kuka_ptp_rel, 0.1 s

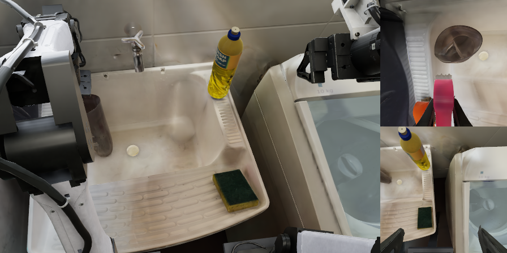R joints -12 77 99 -85 -5 -12, 273 -224 567, 48 -1 -88, 1 -100 2, 92. L joints 9 117 91 -55 -9 7, 414 273 314, 12 18 -98, 6 -98 -17, 21. Camera -18 92 902, 49 -16 -86, -13 -99 11

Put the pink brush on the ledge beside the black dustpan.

L: PTP_REL {A1 1.40, A2 1.06, A3 0.85, A4 0.19, A5 0.21, A6 1.27}
L: GRIP(1.4)
